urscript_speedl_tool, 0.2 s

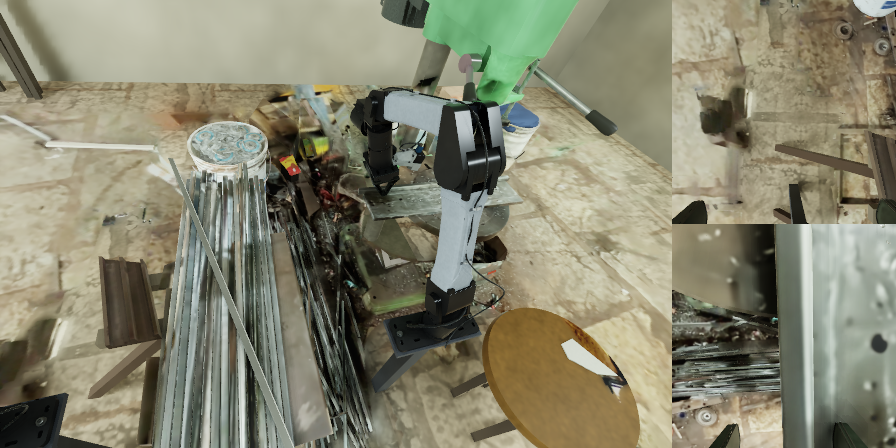R 198 544 627, 26 96 5, 23 -1 -97, 49. L -586 336 310, -12 89 44, 96 -1 28, 92. Camera 569, 10 75 65, 99 -14 0

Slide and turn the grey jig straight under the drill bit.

speedl(in_tool([0.014, 0.004, -0.051, 0.00, -0.01, -0.01]), a=5) # right
rq_move(117) # right
speedl(in_tool([0.000, 0.000, 0.000, 0.00, 0.00, 0.00]), a=5) # left
rq_move(0) # left
